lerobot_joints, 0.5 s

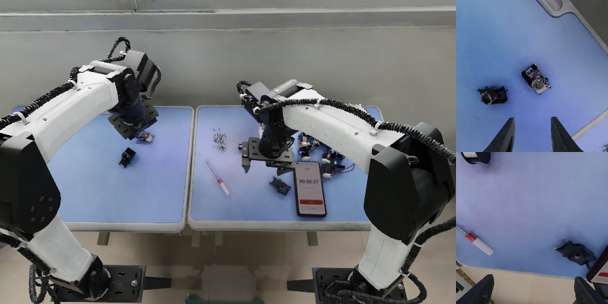R joints 34 114 88 -70 -11 35, 269 -87 68, -20 10 -98, -4 -99 -10, 81. L joints -15 108 85 -60 -13 -59, 376 247 91, 18 18 -97, 70 -71 0, 36. Camera 2 -1 703, 45 1 -89, 1 -100 0
{"right_j1.pos": 34.5, "right_j2.pos": 113.6, "right_j3.pos": 88.2, "right_j4.pos": -70.5, "right_j5.pos": -11.1, "right_j6.pos": 35.4, "right_grip.pos": 86, "left_j1.pos": -15.0, "left_j2.pos": 107.9, "left_j3.pos": 84.9, "left_j4.pos": -59.9, "left_j5.pos": -12.6, "left_j6.pos": -58.8, "left_grip.pos": 39}

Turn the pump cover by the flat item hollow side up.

{"right_j1.pos": 36.4, "right_j2.pos": 116.6, "right_j3.pos": 93.2, "right_j4.pos": -78.2, "right_j5.pos": -4.7, "right_j6.pos": 9.0, "right_grip.pos": 87, "left_j1.pos": -15.0, "left_j2.pos": 107.9, "left_j3.pos": 84.9, "left_j4.pos": -59.9, "left_j5.pos": -12.6, "left_j6.pos": -58.8, "left_grip.pos": 39}
